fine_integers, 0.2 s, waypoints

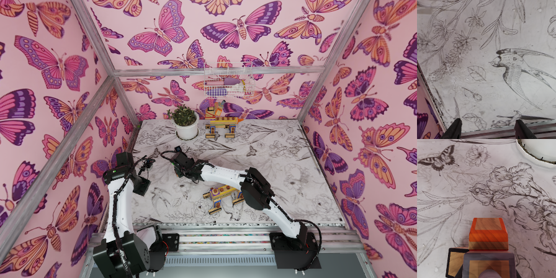R 355 208 82, 61 35 -71, 49 -87 0, 31. L 205 377 146, 24 9 -97, -33 -93 -17, 49. Camera -121 59 908, 62 1 -79, -1 -100 -2
35468,20798,8222,-26463,-6999,-10866,3090,20467,37678,14611,-29429,5356,-3398,4860

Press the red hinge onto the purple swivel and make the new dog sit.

35324,20527,8895,-26649,-6966,-10779,0,20476,37680,14614,-29442,5336,-3406,4910
